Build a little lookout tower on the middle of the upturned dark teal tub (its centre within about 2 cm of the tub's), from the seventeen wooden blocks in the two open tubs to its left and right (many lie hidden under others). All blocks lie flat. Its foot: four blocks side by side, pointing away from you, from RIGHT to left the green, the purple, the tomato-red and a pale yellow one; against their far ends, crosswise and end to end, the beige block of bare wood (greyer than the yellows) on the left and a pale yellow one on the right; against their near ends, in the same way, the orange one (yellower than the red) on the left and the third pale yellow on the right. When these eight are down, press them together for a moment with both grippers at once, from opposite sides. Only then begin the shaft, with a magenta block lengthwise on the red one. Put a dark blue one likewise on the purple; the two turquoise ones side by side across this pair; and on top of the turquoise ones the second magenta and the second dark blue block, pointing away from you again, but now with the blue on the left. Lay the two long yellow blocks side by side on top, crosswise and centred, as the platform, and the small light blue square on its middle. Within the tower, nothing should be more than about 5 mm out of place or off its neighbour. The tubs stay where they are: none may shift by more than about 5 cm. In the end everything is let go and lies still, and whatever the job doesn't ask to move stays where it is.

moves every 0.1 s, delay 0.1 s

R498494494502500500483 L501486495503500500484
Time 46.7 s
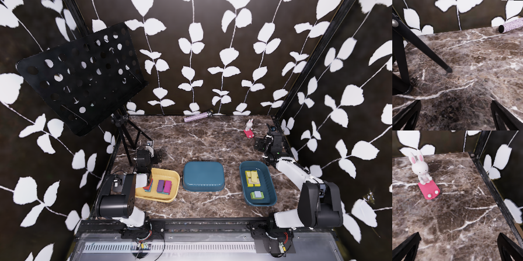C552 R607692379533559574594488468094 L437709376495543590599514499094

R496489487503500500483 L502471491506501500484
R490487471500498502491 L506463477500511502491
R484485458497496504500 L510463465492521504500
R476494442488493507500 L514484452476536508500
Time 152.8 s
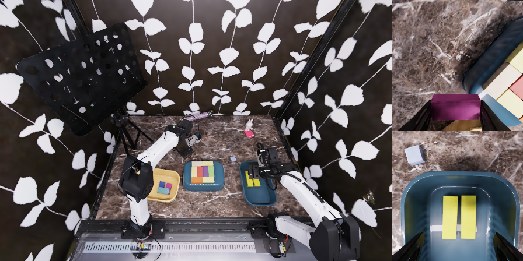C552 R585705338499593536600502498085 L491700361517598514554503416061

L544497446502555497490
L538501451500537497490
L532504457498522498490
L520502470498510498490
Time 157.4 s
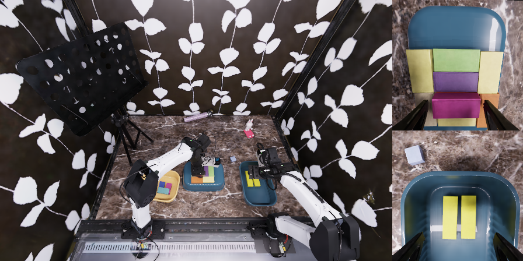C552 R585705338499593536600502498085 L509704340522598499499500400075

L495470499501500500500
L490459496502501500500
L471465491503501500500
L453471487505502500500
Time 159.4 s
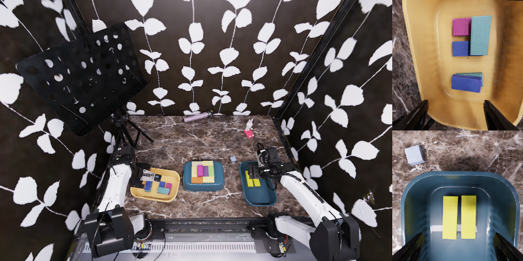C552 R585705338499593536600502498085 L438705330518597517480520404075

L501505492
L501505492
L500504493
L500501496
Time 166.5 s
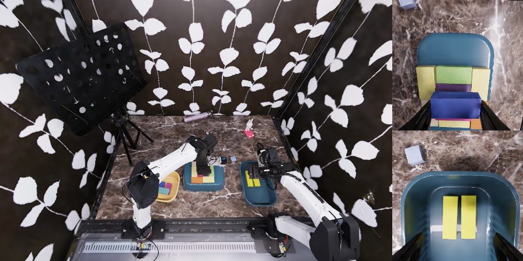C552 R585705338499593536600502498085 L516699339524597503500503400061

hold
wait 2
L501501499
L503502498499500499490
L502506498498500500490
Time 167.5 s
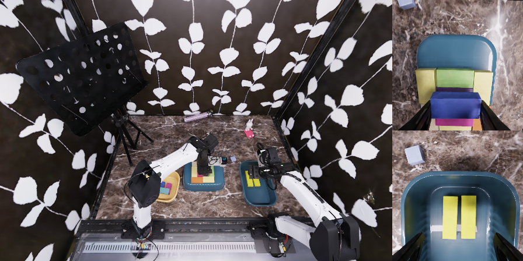C552 R585705338499593536600502498085 L517700339524597502500503400061

L497510500497500502490
L495507502
L494505503
L495505502
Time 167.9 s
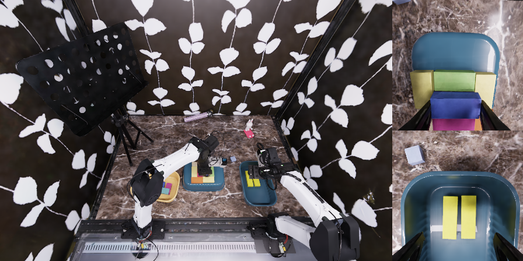C552 R585705338499593536600502498085 L517703339522598501500501400061

L496505501
L496505501
L496505500
L495505500
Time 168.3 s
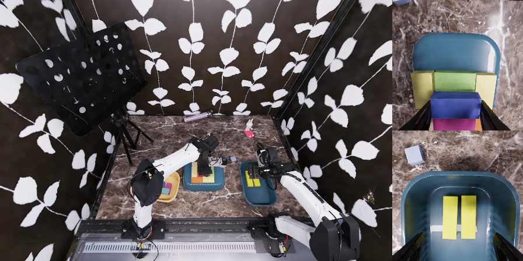C552 R585705338499593536600502498085 L517703339522597501500501400061

L496505500
L497504499
L498504497
L499503496
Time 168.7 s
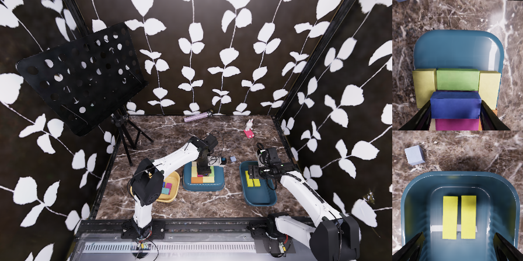C552 R585705338499593536600502498085 L517704340522598501500501400061

L500502497
hold
hold
hold
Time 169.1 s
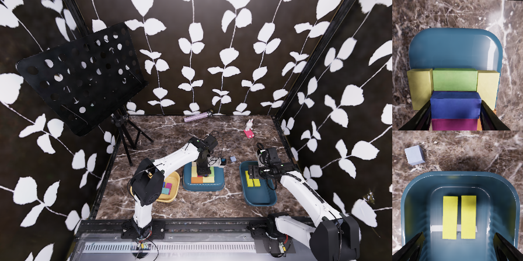C552 R585705338499593536600502498085 L516704340522598499499500400061

L500499500500500500515
L500499500500500500515
L500499500500500500511
hold
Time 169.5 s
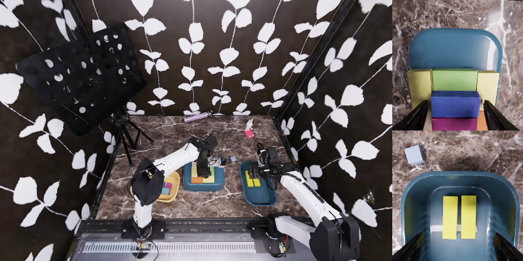C552 R585705338499593536600502498085 L516704339522598499499500400075

L500491500
L500483500
L496466500501494499500
L492452499501489498500
L474457494501476497500
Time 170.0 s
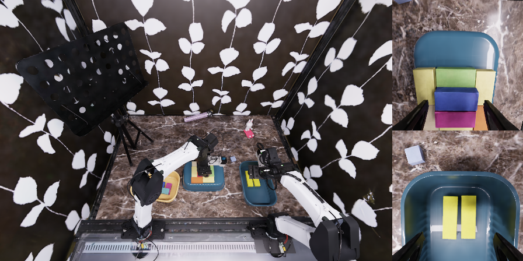C552 R585705338499593536600502498085 L517700340522598500501499400075

L457463491501464496500
L441476489499449496500
L438487492498438496500
L443497496497431496500
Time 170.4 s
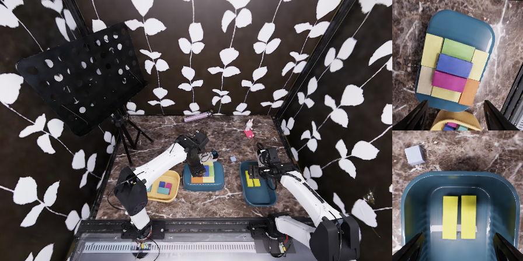C552 R585705338499593536600502498085 L504692336524597505534496406075

L447502499497428496500
L450502501499426496500
L450502502500424496500
L450501502502423495500
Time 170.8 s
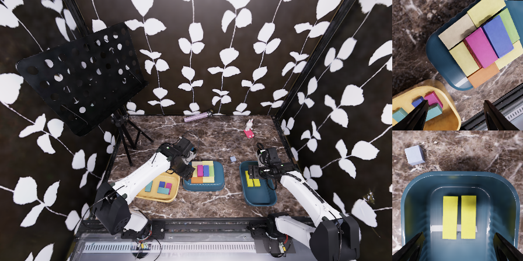C552 R585705338499593536600502498085 L487695332519597512585490448075

L449502502503423495500
L447502501504423496500
L445503500505423497500
L442503499506423498500
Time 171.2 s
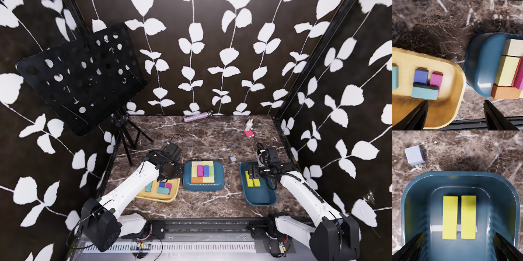C552 R585705338499593536600502498085 L472697330510597521597486518075

L439504497506423499500
L435505495506425500500
L432508492505428502500
L439512490504440503500
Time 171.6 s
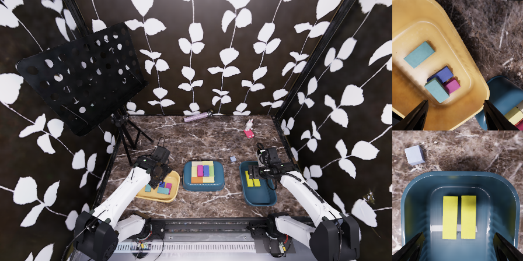C552 R585705338499593536600502498085 L456700330496597524560483578075

L448515490504451504500
L463512492504467505500
L473508497504478505500
L482501501505487505500
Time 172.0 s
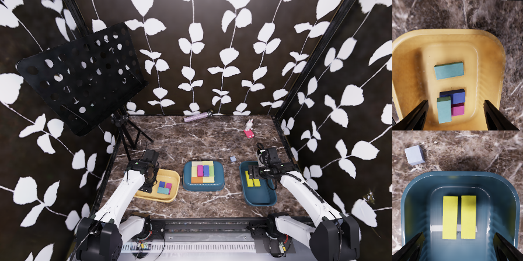C552 R585705338499593536600502498085 L442706326485597519518484597075

L486498502504492505500
L489496500503495505500
L490496499503496505500
L490496499502497505500
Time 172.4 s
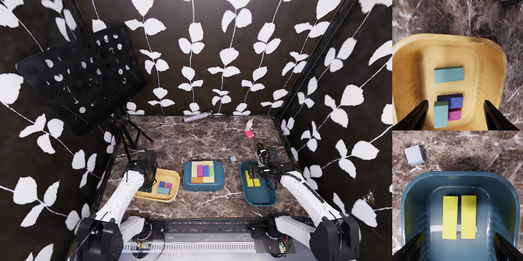C552 R585705338499593536600502498085 L441707327485597520512482598075

L490496499502497505500
L491497498502498505500
L493498498501498504500
L496499498
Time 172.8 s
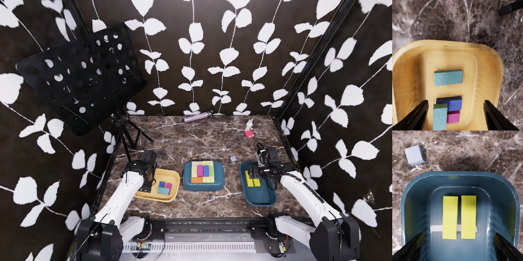C552 R585705338499593536600502498085 L439706327481596521510480597075

hold
hold
hold
hold
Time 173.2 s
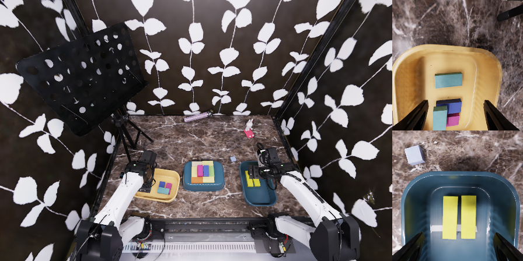C552 R585705338499593536600502498085 L438706327479595522509480597075

hold
L501508500
L499516500
L498532500494498499500
L497543503490497498500
L498542506488498498500
L501537506489499497500
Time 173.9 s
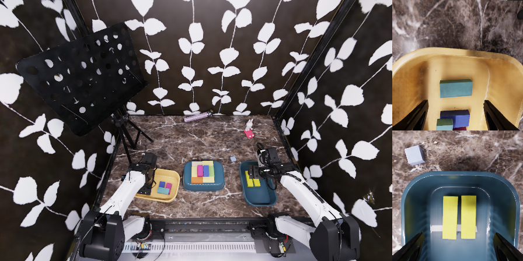C552 R585705338499593536600502498085 L436716325477597512507489599075

L505523507493501496500
L505515506496501496500
L505508504498501496500
L504503504500501496500
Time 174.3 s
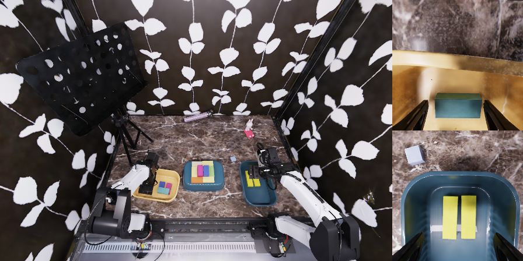C552 R585705338499593536600502498085 L436724326477597502506499600075

L504501503500501497500
L504501502500501497500
L504501501499501497500
L504501501499501497500
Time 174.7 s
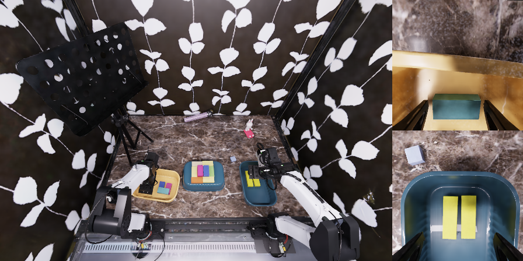C552 R585705338499593536600502498085 L436724327478597503506499600075

L503501501499501497500
L502501501
L501500502
L501499502
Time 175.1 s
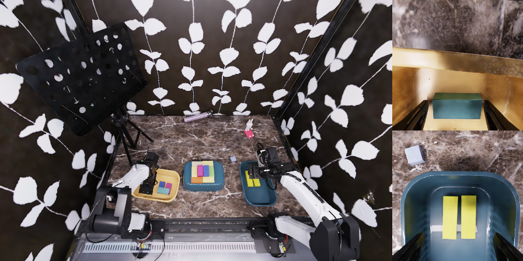C552 R585705338499593536600502498085 L437725326480598502506500600075

L500499502
hold
hold
hold
L500499501501500501478
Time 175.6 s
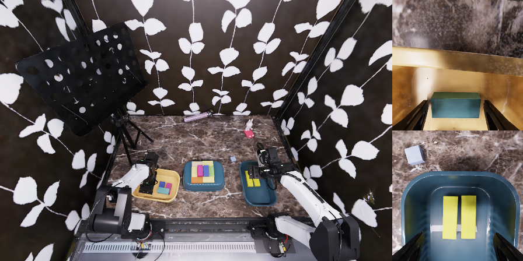C552 R585705338499593536600502498085 L437725327481598502507500600075

L500499501501500501478
L500499501501500501488
L500500500501500501492
L500491501501500501492
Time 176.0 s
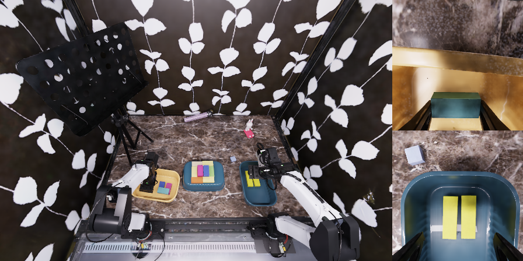C552 R585705338499593536600502498085 L437725327481598502507500600061

L499482502502500500493
L499461501
L499444498
L502438493498506501490
L505441487495512502490
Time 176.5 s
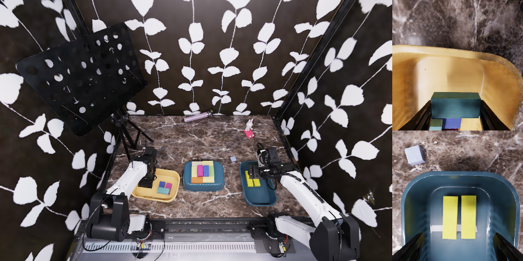C552 R585705338499593536600502498085 L438712331481598509507493599061

L522460484492522503490
L538474486492530504490
L558486491494544504490
L568490497496552504490
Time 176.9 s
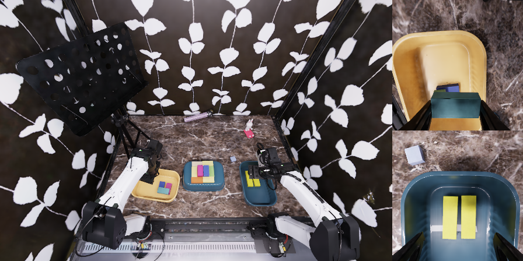C552 R585705338499593536600502498085 L447698331483598512530493595061

L575492503499559504490
L578492508502563503490
L580492512504563502490
L583493515506563501490
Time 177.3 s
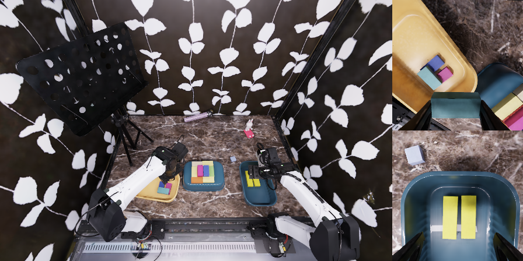C552 R585705338499593536600502498085 L470696330490598518575496566061

L584497515505554500490
L584501514504547500490
L572507512501531500490
L560511509499518501490
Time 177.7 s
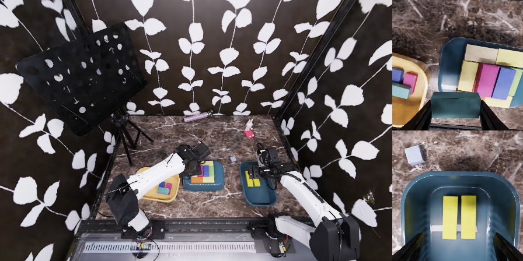C552 R585705338499593536600502498085 L498695334501597524599496510061

L540511505498508501490
L527508502498503501490
L514504499
L507501498
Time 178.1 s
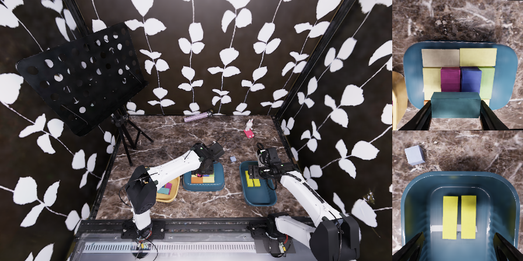C552 R585705338499593536600502498085 L511698337502597523600498500061

L504502496
L503502496
L503502497
L503502497
L503502497
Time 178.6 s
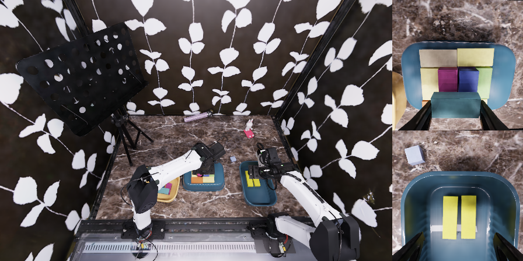C552 R585705338499593536600502498085 L512698337502597523600498500061

L503502498
L502501499
hold
hold
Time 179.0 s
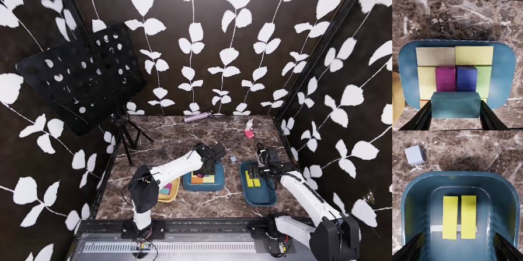C552 R585705338499593536600502498085 L513698336502598522600498500061

hold
L500501500
L500503500
L500504500499500501490
L500505500
L499506500
L499504501
L499503501
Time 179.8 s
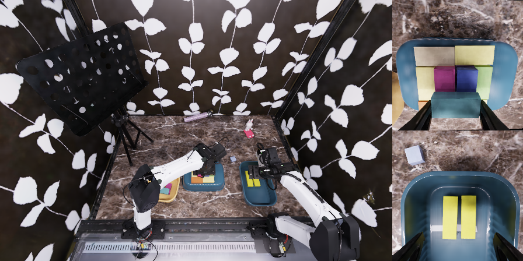C552 R585705338499593536600502498085 L513699336502598521600499500061

L499503501
L499504501
L499503501
L499503501
L499503501
L499503501
L499504501
L498503500
L498504500
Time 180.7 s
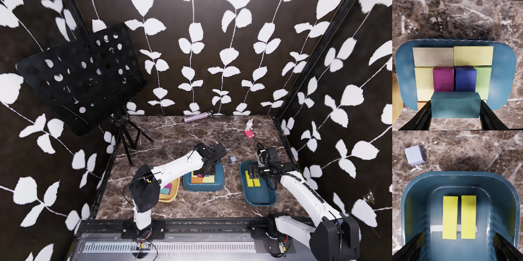C552 R585705338499593536600502498085 L513699337502598521600498500061

L498503499
hold
hold
hold
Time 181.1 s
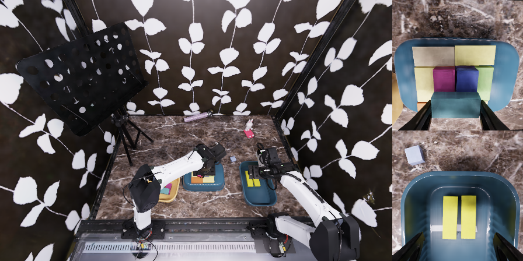C552 R585705338499593536600502498085 L513700336502598521600498500061

hold
L500499500499500501515
L500499500499500501515
L500499500499500501511
L501497500
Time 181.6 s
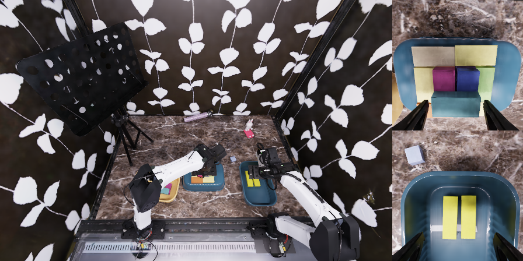C552 R585705338499593536600502498085 L513701336501598520600499500074

L501488501
L501481501501500499500
L496466499502501498500
L490456496503501497500
